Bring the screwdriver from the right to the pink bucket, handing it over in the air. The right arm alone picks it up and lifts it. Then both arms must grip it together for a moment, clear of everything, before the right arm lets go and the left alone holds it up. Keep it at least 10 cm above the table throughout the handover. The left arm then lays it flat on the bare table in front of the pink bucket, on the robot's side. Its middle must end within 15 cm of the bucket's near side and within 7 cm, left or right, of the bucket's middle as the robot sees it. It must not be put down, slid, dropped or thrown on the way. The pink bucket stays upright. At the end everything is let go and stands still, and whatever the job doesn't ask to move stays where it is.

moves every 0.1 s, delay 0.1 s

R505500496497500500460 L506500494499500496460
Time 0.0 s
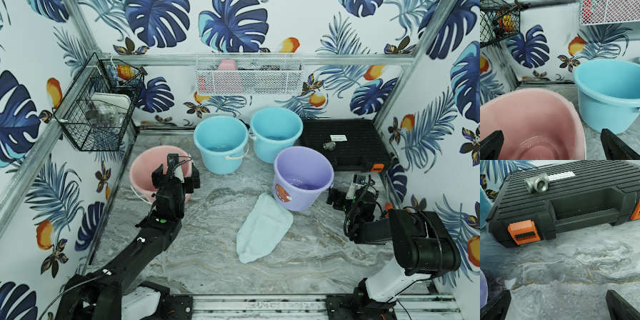C551 R602711385508543590598512485094 L451667381488518598599508511094

R510499491493500501460 L512501488497500492460
R517497484489501501479 L521501478495500486480
R522493481486501501500 L524499471494499482500
R523495479483500501500 L526499468493497479500
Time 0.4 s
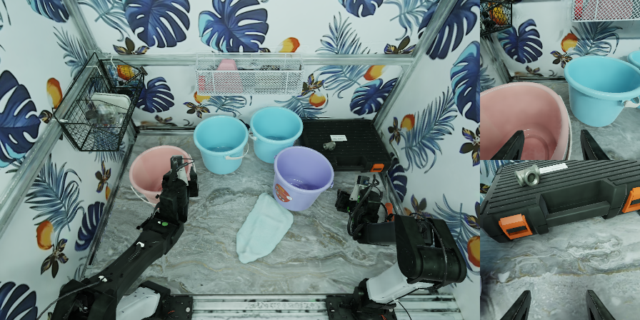C551 R607710381510550586597512481055 L459668376494523597600499506055

R522499477480499501500 L524500468492496477500
R515504479482498501500 L516499476493494481500
R514506477480498502500 L514500475493494481500
R516505475480497502500 L517499473492494480500
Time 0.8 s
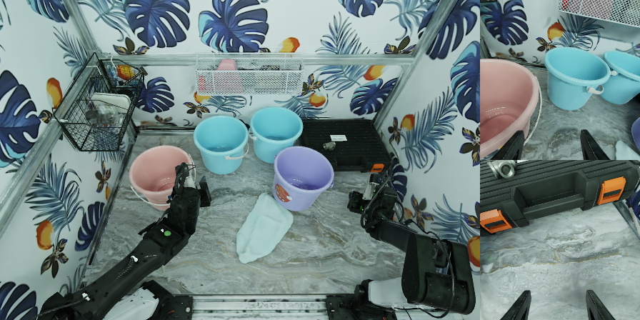C551 R614709375511563576597510478055 L468669367500530595598480506055

R515500479483498502500 L515498475494495482500
R516496478484498502500 L515496475494494481500
R515497477483497502500 L516497473493493480500
R515496479485498502500 L514496476494494483500
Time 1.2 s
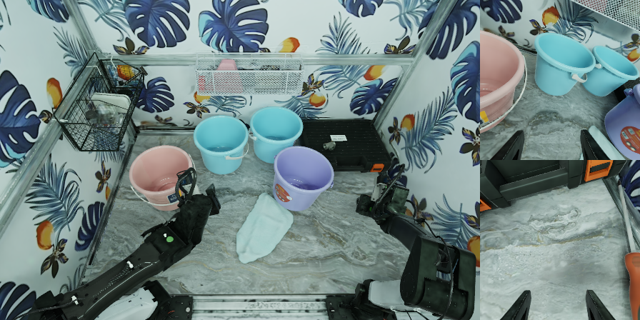C551 R621709369511576565596508475055 L477669358508537593593464507055

R515496478484498502500 L515495475494493481500
R515498475482497502500 L515497474494493480500
R514498478484498502500 L514496477495493483500
R515500476483498503500 L515496477494493482500
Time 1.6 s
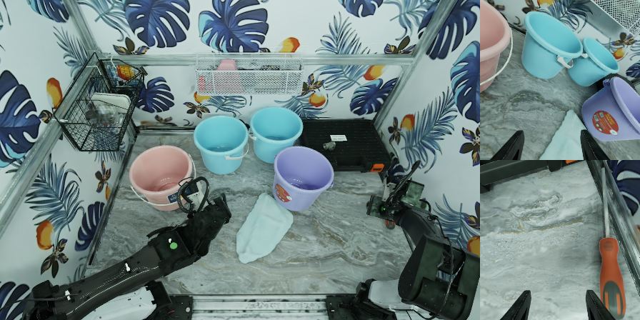C551 R628707364511584554596505473055 L486669349516541590585447509055

R514502474482498504500 L516497477494493482500
R514502476483498503500 L514497479495494484500
R513501478484498503500 L511497482495493485500
R510501480486498502500 L508496485496493486500
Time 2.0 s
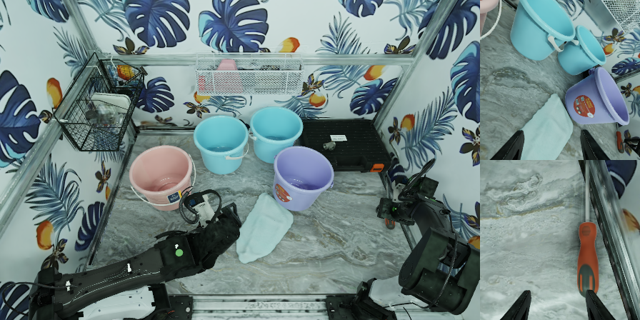C551 R634707358509591541596503472055 L493670341522545587575435514055

R510500481487499502500 L508494486497494487500
R509499483488499501500 L506494489497494489500
R506499487491499501500 L502494495499494493500
R505499489492499501500 L501494496499494494500
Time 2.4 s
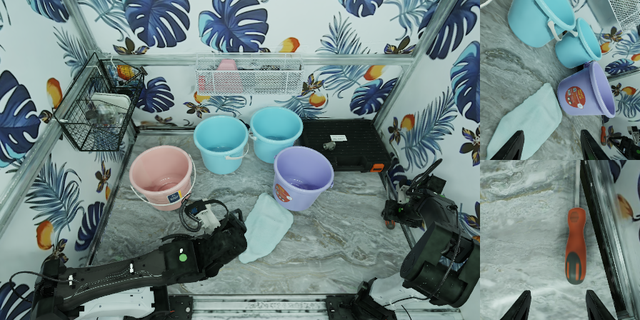C551 R637707355508594532596502472055 L498670337526546585567428518055

R505499489493499501500 L500494496500495495500
R506498491493499501500 L501494496500496496500
R507498491494499501500 L501493496500496496500
R506498491494500501500 L502493496500496496500
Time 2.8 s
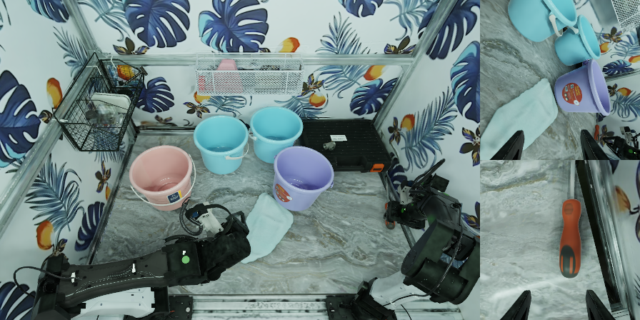C551 R638707353507596528596501472055 L500670335528547584563425521055

R506498491494500501500 L502493496501497496500
R504498493495500501500 L500494498501497497500
R503498495496499500500 L497494501502496499500
R502498496497499500500 L496494502502496499500
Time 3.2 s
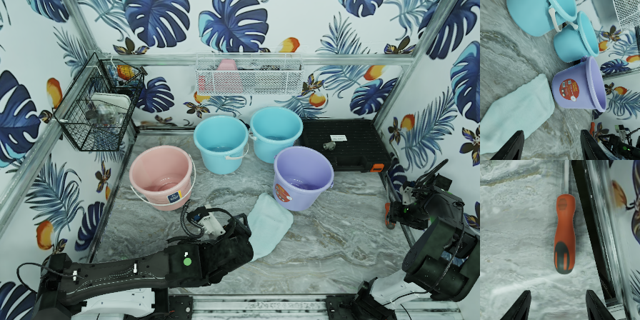C551 R639707351507597525596500472055 L501670333529547583560423522055

R501498496 L496494502502497500500
R501498497 L496494502502497500500
R501498497 L496494502502497501500
R502498498 L497494502502498501500
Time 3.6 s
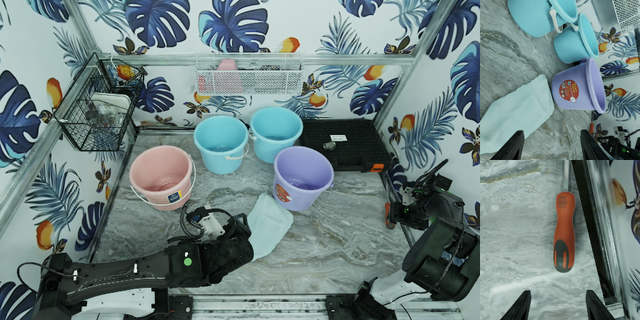C551 R639706351507597524596500473055 L501670333528546584559423522055

R501499498 L498496501
L498499501
hold
hold
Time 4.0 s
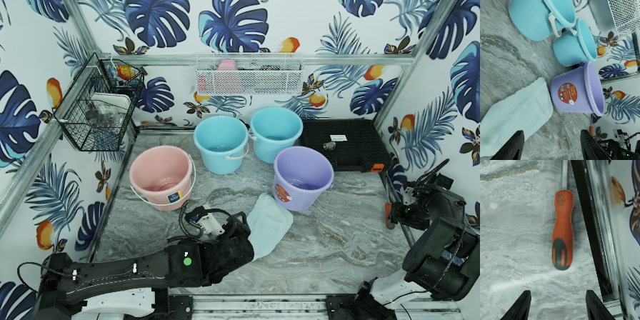C551 R639706350507597523596500473055 L500669334527545585560423522055

hold
hold
R504506506
R507513512500501500500
R509522516
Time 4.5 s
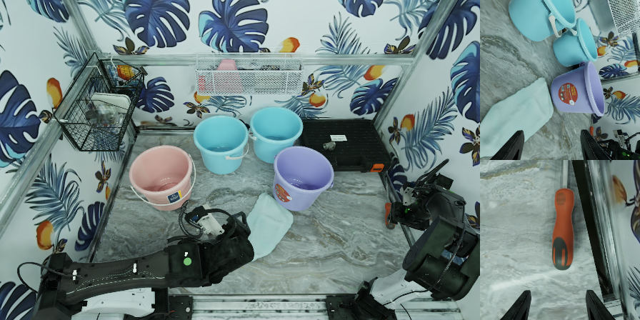C551 R640708351506598521596500473055 L500669334527545585560423522055

R510525517502502499500
R509523516503502498500
R506515513503502498500
R502515508502502499500
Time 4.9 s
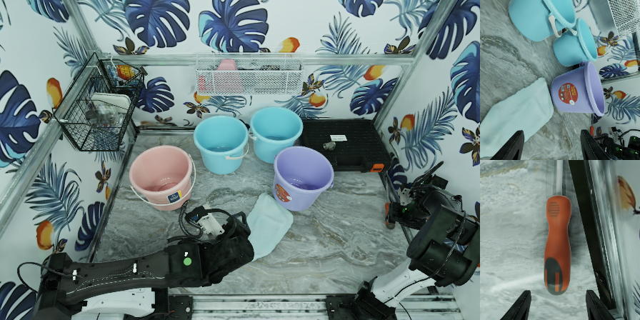C551 R643715355506598521596500472055 L500669334527545585560423522055

R500516503
R498518501
R496519499
R496515500
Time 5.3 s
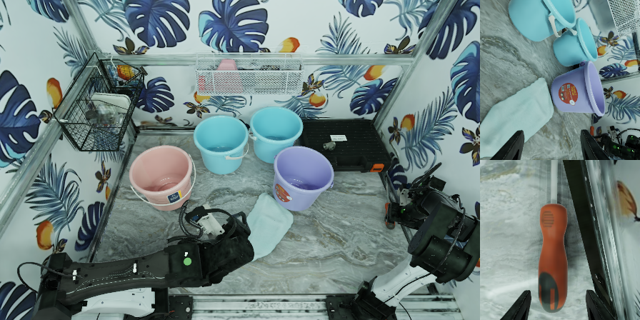C551 R644718355507597522596500472055 L500669334527545585560423522055

R497513500
R497513500
R496515499
R496515498
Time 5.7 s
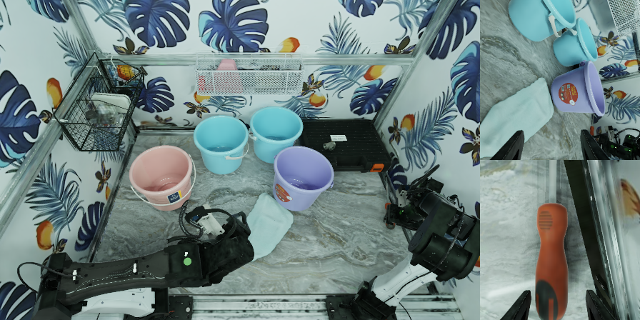C551 R644720356507597522596499472055 L500669334527545585560423522055

R496512499
R496509499
R496507499
R496507498
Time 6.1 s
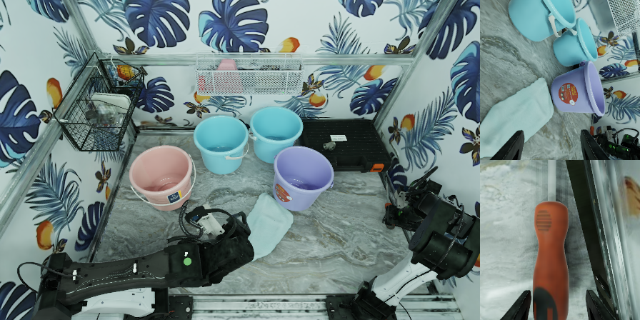C551 R644722356507597523596499472055 L500669334527545585560423522055

R495507498
R495507498
R495506498
R497503500
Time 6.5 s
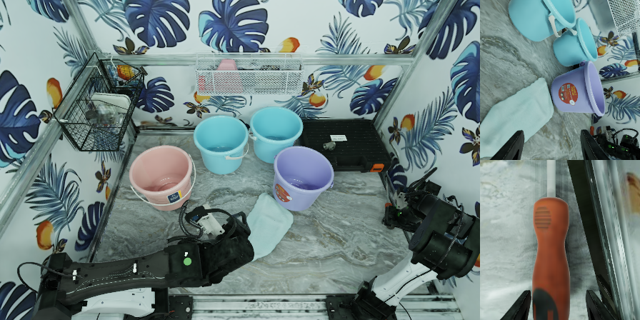C551 R644723355507597522596500471055 L500669334527545585560423522055

R498501501
hold
hold
hold
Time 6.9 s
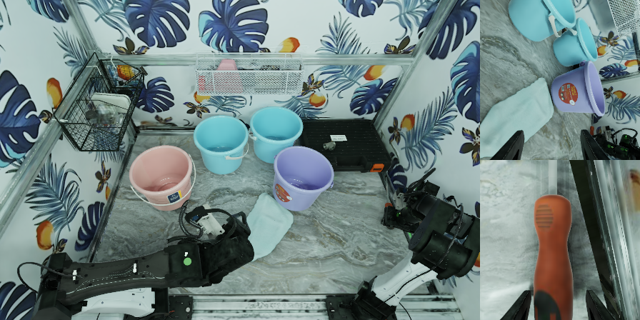C551 R643723355507597522596500470055 L500669334527545585560423522055

hold
hold
R499500499500500500460
R499500499500500500460
R500500499500500500465
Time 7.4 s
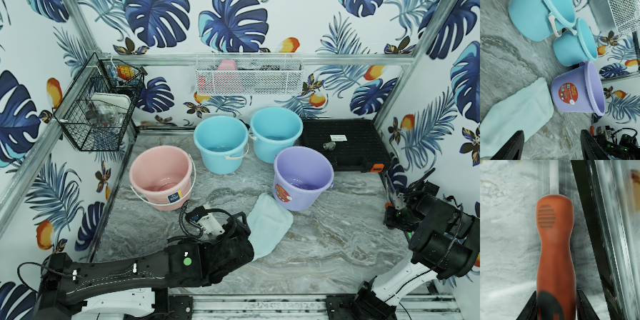C551 R643723355507597522596500470032 L500669334527545585560423522055

R500500500500500500469
R500500499500500500469
R500500499500500500469
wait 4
R496490496
R493480492501500500490
R480470482506498502490
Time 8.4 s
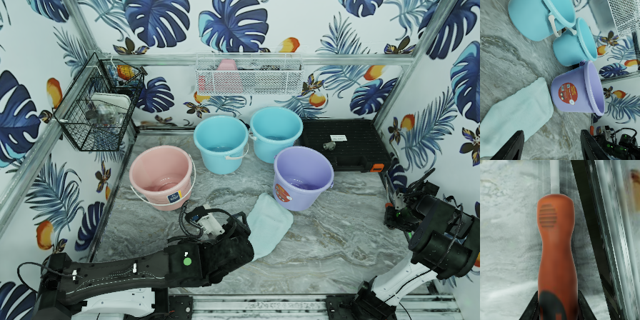C551 R642723354506597522596500470032 L500668334527545585560423522055

R470461477512496504490
R464461478517494505490
R464465483519493506490
R465471486518492507490
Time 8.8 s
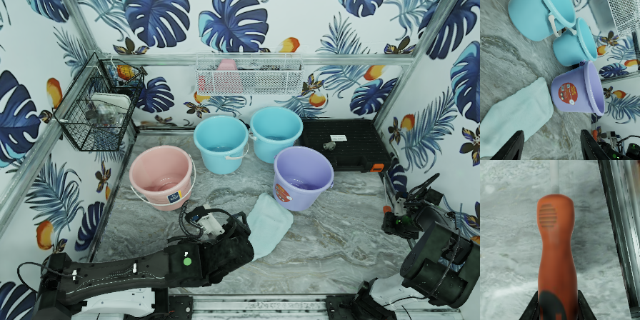C551 R632714345503594533596506473032 L500668334527545585560423522055

R463474487518491508490
R462473487518490508490
R462474488518490508490
R460474488518490508490
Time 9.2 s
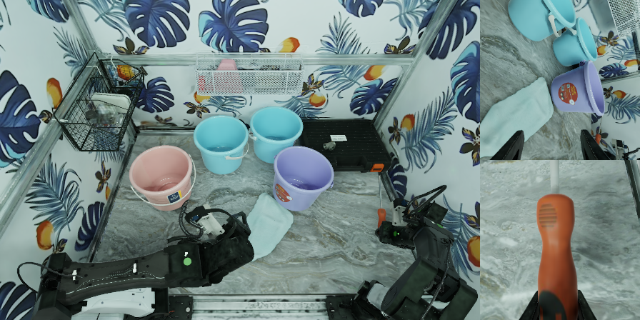C551 R621708339495588546597516481032 L500668334527545585560423522055

R458475488518490509490
R456475488518489509490
R455475489517489510490
R453476489517488510490
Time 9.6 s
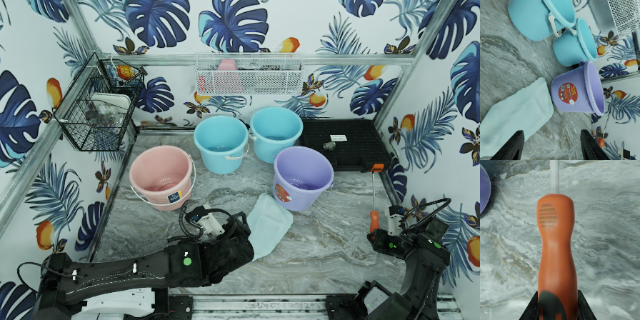C551 R610703334487580559597523490032 L500668334527545585560423522055

R451476488516488511490
R449477488515487512490
R448477489515487512490
R447478489514486512490
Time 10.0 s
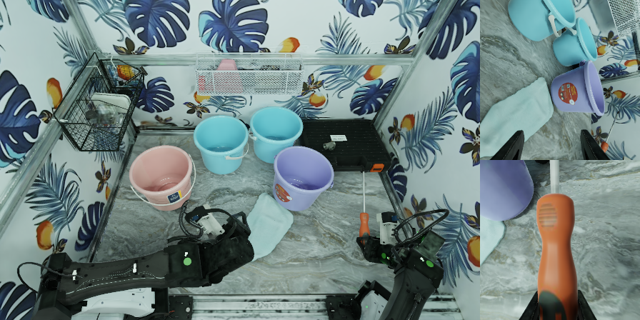C551 R598698329476570567595530503032 L500668334527545585560423522055

R460483493510489510490
R460482494509490511490
R458482495508490512490
R451480494509489512490
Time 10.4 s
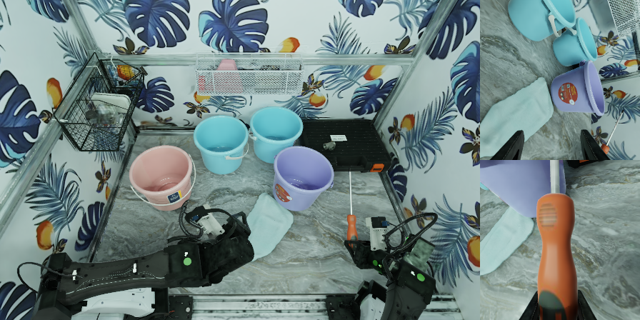C551 R585696326463563569592535518032 L500668334527545585560423522055

R468482498507494510490
R474482503505498509490
R475482508504501509490
R463479507506495508490
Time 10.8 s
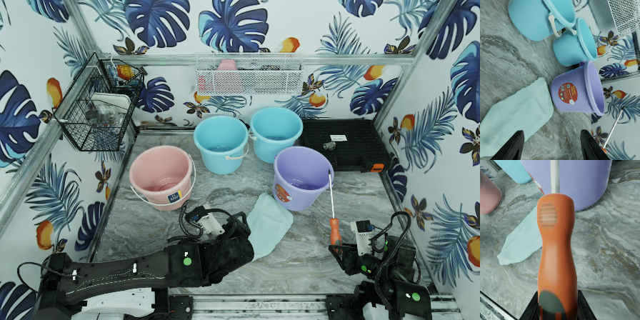C551 R571695322446559560584542534032 L500668334527545585560423522055

R479477512507502508490
R483474521506507509490
R477473524505504509490
R462474518504495510490
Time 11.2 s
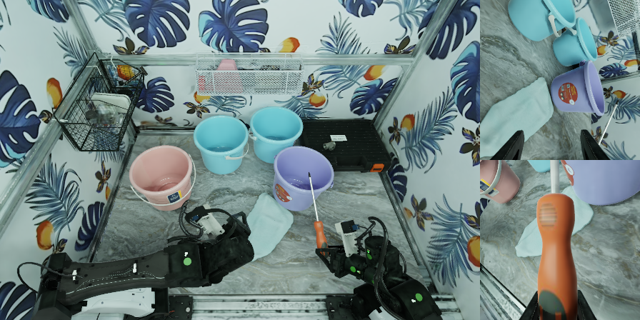C551 R562695321439558554580547539032 L500668334527545585560423522055

R457472519503492511490
R455469521504491512490
R460466520505492512490
R455461519504488514490
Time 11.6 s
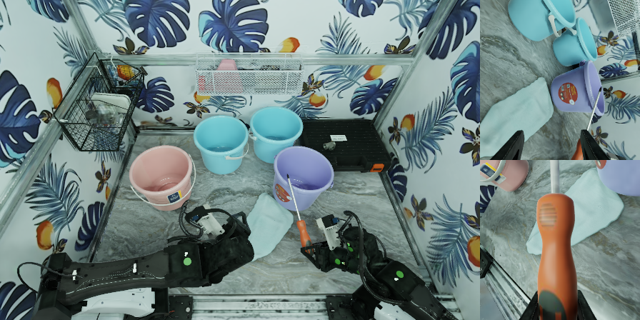C551 R551698323435564541575551541032 L500668334527545585560423522055

R450453518503484516490
R456451517505486516490
R454451516504484516490
R452453513502481515490
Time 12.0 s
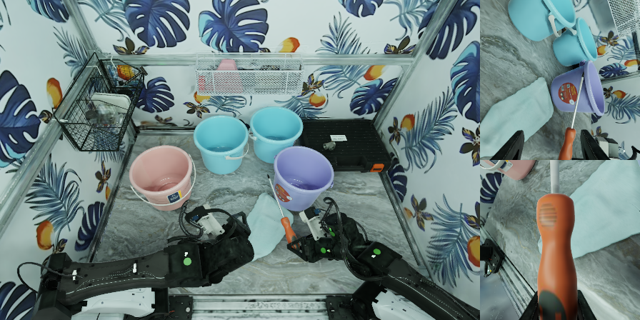C551 R541697326428564527569559543032 L500668334527545585560423522055

R446451513500478515490
R445454512500476515490
R458460507502481513490
R464459504504482514490
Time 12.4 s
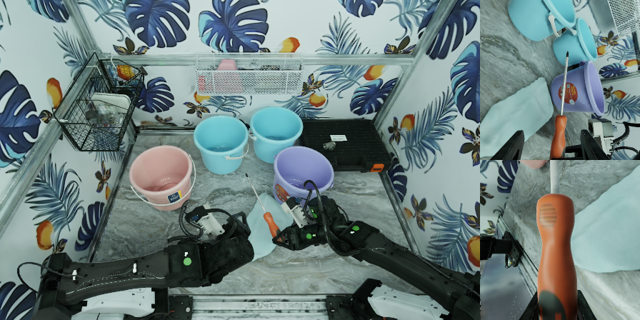C551 R528693329422562507558568545032 L500668334527545585560423522055

R467460504504484513490
R468464504503484512490
R475468503504487510490
R479471501504489509490
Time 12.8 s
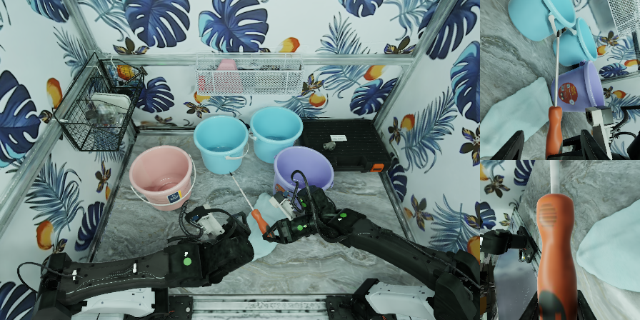C551 R521689330419558497549572549032 L500668334527545585560423522055

R481472500503490508490
R481473501503490508490
R481474502503491508490
R484475501504492508490
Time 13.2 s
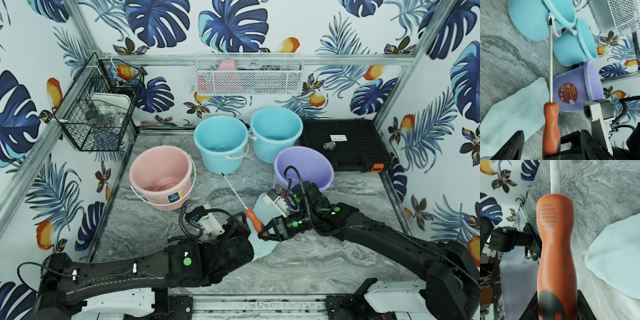C551 R518687330418557491546574549032 L500668334527545585560423522055

R484475501504492508490
R484474501503491508490
R484474502504492508490
R487476501504493508490
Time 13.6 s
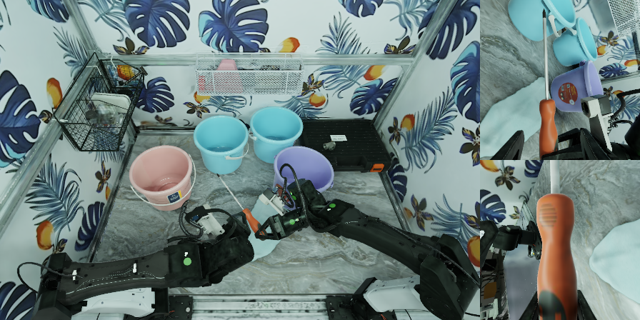C551 R516686330418556487543575549032 L500668334527545585560423522055

R490477500505494508490
R491478501505495507490
R491479502505495507490
R491479502505495507490
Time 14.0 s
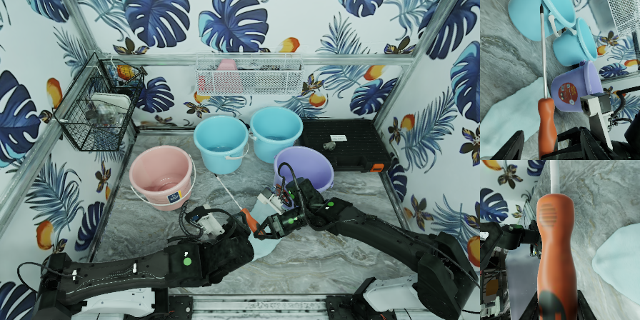C551 R515685330417555485541576550032 L500668334527545585560423522055

R492481502505496506490
R495488501503497504490
R497494500502499502490
R499497501
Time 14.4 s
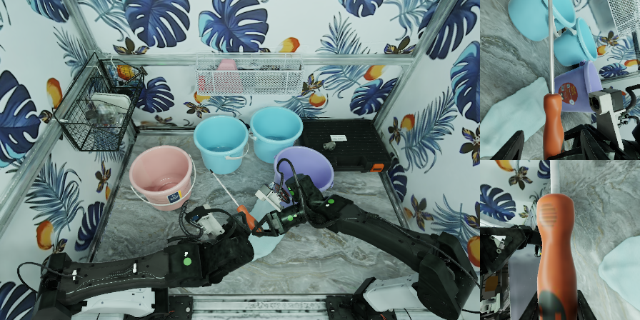C551 R513681330416551484536576554032 L500668334527545585560423522055

R499499501
R499499502
R499499502
hold
hold
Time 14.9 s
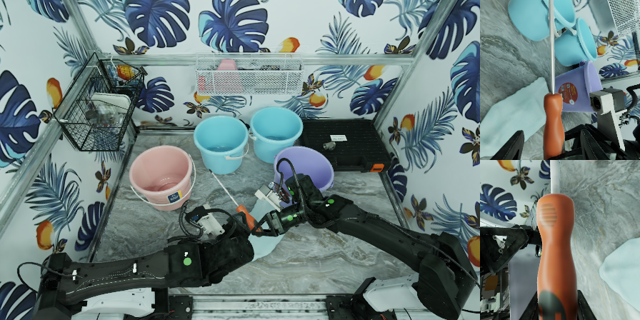C551 R513681330415551484535576555032 L500668334527545585560423522055

hold
hold
hold
L504506509
L507511516499502500500
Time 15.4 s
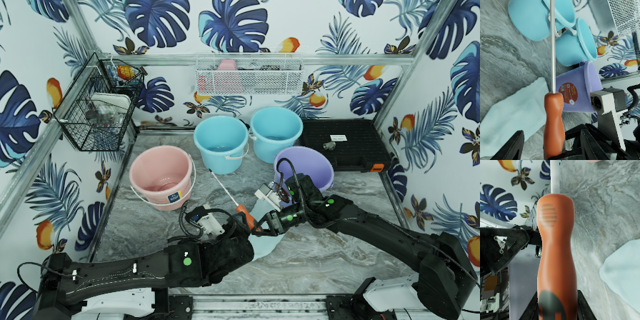C551 R513681330415550484535576555032 L500668334528545585559422522055

L508513516
L511514515499504501500
L513510512499504501500
L511509513500503501500
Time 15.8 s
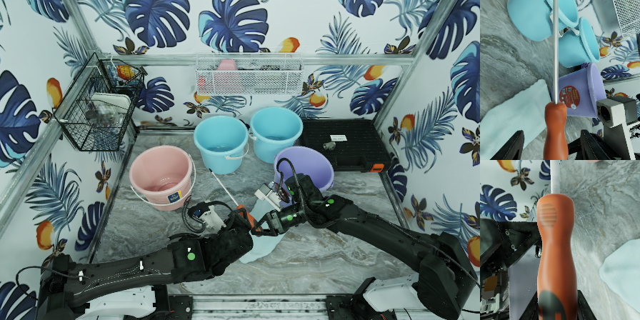C551 R513681330415551485536576555032 L501672339527546585559423523055

L510508511500503501500
L508507508
L507507507
L506507507
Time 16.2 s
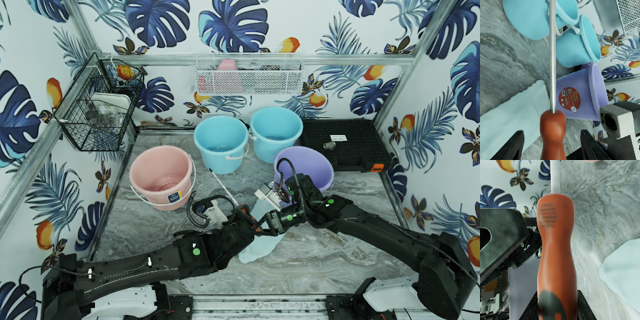C551 R513681330415551485536576554032 L503673342528546584559423522055

L505508508
L505508509
L505507506
L504505503
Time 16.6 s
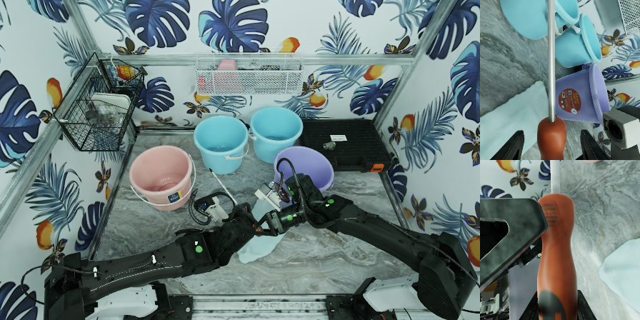C551 R513681330415551485536576554032 L504675345528546584559423522055

L503504501
L502504501
L501504501
L501505501
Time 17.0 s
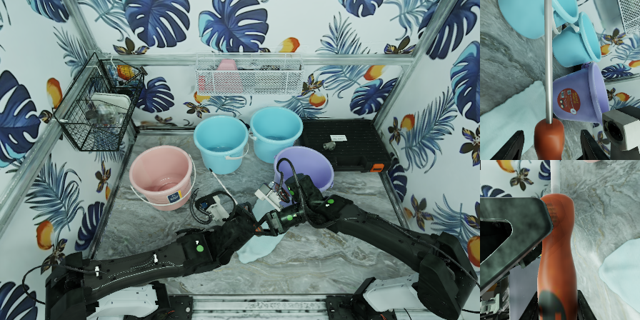C551 R513681330415551485536576554032 L505675345529546584559422522055

L501504501
L501503500
hold
hold
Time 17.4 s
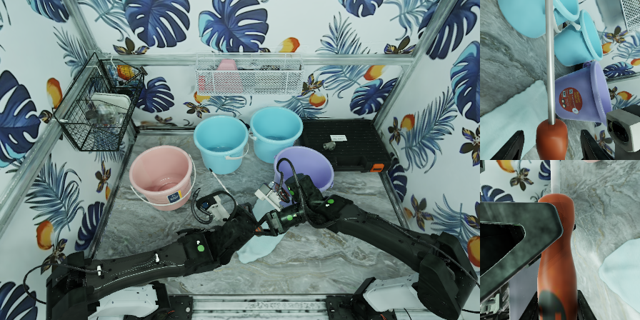C551 R513681330415551485536576554032 L505676345529546584560423521055

hold
L500500500500500500460
L500500500500500500460
L500500500500500500465
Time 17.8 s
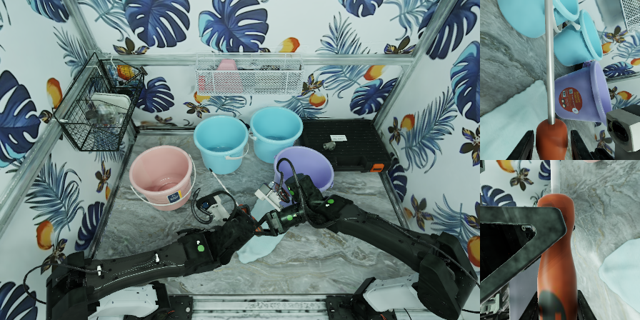C551 R513681330415551485536576555032 L505676345529546584561423521027

L500500500500500500474
L500500500500500500474
L500500500500500500474
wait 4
R501500499500500500523
R501500499500500500523
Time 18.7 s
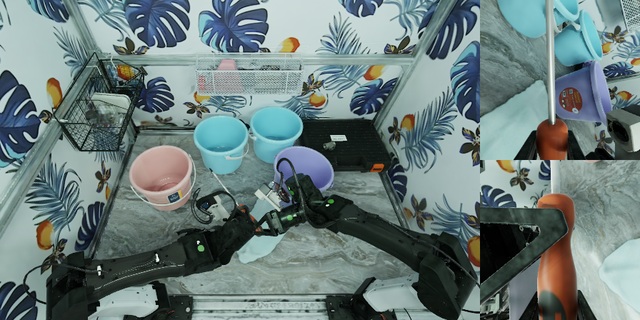C551 R513681330415551485536576555033 L505676345529546584561423521027

R501500499500500500521
L500498501
L500497501
L500497501
